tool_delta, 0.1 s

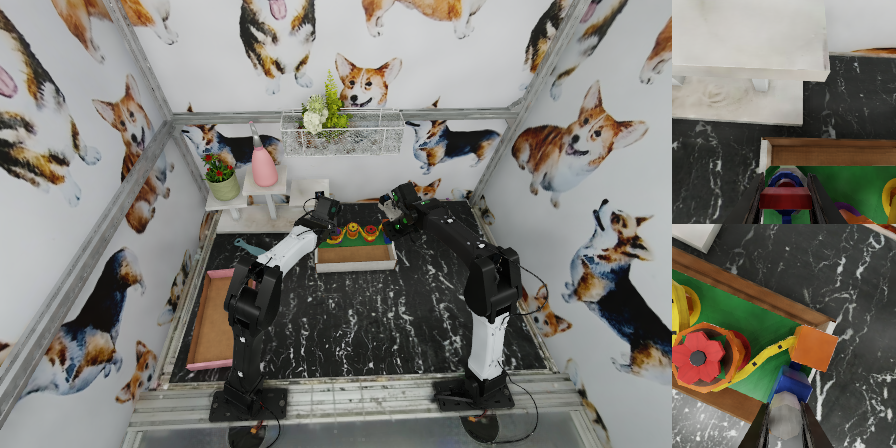R 186 748 599, -21 89 41, 88 -2 48, 22. L -50 744 634, -3 68 73, 100 -2 6, 30. Camera 895, 0 76 65, 100 0 0

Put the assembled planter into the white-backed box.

R499498518502501502478 L511504509499505498470
